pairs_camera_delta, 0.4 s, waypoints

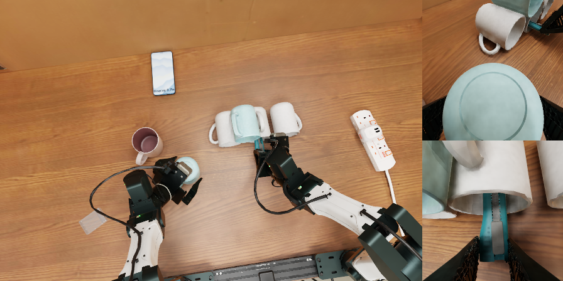R 159 40 939, -30 -39 87, 95 -8 30, 32. L -75 90 891, 53 -49 69, 76 63 -14, 97. Camera 957, 0 -20 -98

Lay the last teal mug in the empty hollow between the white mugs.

R: position x=-1 y=+0 z=+1 rotation rx=-0.2 ry=-0.2 rz=-0.3 grip=-32 | L: grip=-4
